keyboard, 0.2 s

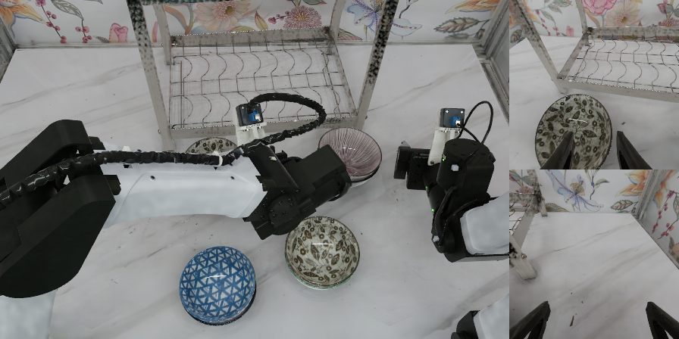R 317 628 495, 16 35 92, 99 -8 -14, 93. L -27 577 443, -33 42 85, 94 10 32, 41. Camera 708, 0 81 58, 100 0 0

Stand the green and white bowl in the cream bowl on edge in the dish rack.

L> d12 f7 s2 q2 x1
